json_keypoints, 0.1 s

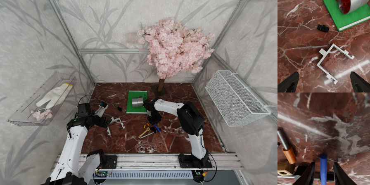R 255 -72 18, -19 -10 -98, 45 -89 1, 31. L 251 301 153, 52 -25 -82, -43 -90 0, 96. Camera -54 58 797, 64 0 -77, -1 -100 0
{"right": {"points": [278.0, -59.6, 135.3, 243.7, -49.3, 17.9, 266.9, -95.1, 18.3]}, "left": {"points": [188.2, 331.0, 250.8, 225.9, 249.2, 152.7, 275.3, 353.7, 152.6]}}

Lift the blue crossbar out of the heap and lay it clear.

{"right": {"points": [280.3, -58.0, 133.8, 247.7, -46.5, 16.2, 270.4, -91.5, 16.3]}, "left": {"points": [188.3, 330.8, 250.9, 226.2, 249.0, 152.9, 275.6, 353.5, 152.9]}}
